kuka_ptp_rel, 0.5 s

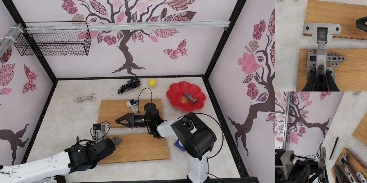R joints 33 109 46 52 -53 60, 295 49 151, 5 99 -11, 35 -12 -93, 42. L joints -64 65 38 -36 -37 -55, 203 128 122, 71 -5 -71, -1 -100 6, 16. Camera -115 -47 891, 63 -1 -77, -2 -100 -1

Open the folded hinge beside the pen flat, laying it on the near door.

R: PTP_REL {A1 -5.66, A2 -10.64, A3 -1.58, A4 -20.92, A5 8.76, A6 -6.09}
R: GRIP(41.9)
L: PTP_REL {A1 1.65, A2 2.86, A3 0.66, A4 7.29, A5 6.90, A6 13.52}
L: GRIP(0.0)
